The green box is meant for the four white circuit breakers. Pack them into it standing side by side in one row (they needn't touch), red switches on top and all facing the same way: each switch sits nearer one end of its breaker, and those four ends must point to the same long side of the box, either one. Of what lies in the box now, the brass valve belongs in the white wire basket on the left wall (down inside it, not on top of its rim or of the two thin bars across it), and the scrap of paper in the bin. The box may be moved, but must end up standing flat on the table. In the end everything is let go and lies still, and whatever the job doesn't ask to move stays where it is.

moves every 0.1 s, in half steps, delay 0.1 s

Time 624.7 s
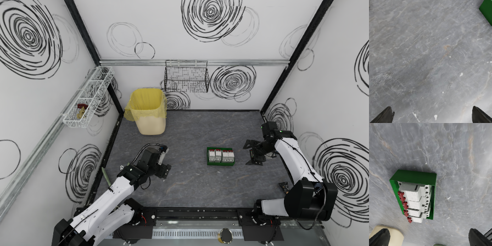C550 R583685352467593517496516401081 L473689341530577556588499453081

done
